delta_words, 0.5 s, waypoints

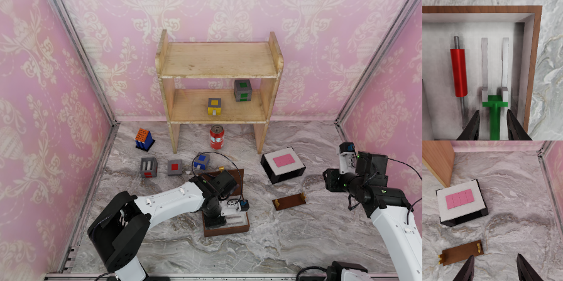R 399 684 416, 0 71 71, 100 1 -1, 49. L 21 823 321, 21 98 4, 13 1 -99, 32. Camera 883, 0 77 64, 100 1 0

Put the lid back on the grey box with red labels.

R right 0 tipaway 0 open 1 L left 67 up 126 away 30 tipaway 8 ccw 32 tipright 7 open 1
